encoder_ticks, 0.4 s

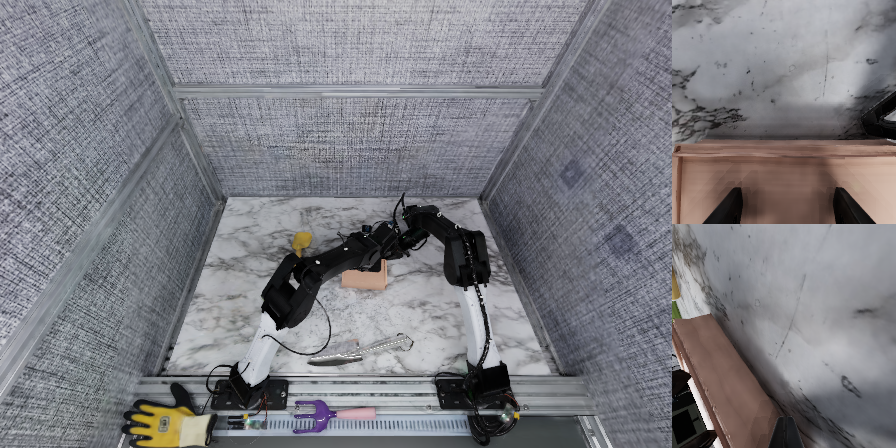R joints 10 146 118 -70 -50 -10, 424 -94 17, -23 73 -64, 17 -62 -77, 0. L joints -46 127 102 -46 -16 -38, 383 -23 52, 42 -3 -90, -9 -100 -1, 53. Camera -124 72 881, 64 0 -77, 0 -100 0
2166,3708,3391,1248,1482,1933,0,1528,3493,3206,1526,1861,1612,53

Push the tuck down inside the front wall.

2166,3708,3391,1248,1482,1933,0,1520,3483,3188,1527,1859,1607,52
